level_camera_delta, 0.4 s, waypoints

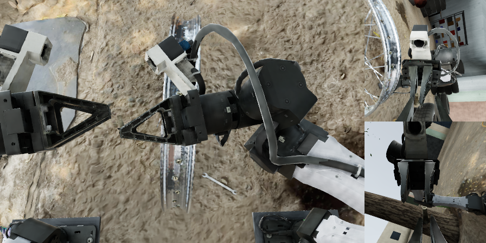R -66 324 101, -96 -11 -25, -18 94 27, 9. L -101 298 116, 95 17 26, 23 -94 -25, 25. Camera 870, 1 94 33, 100 -1 0

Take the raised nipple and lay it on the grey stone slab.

R501488494500500502491 L499499493502501499501
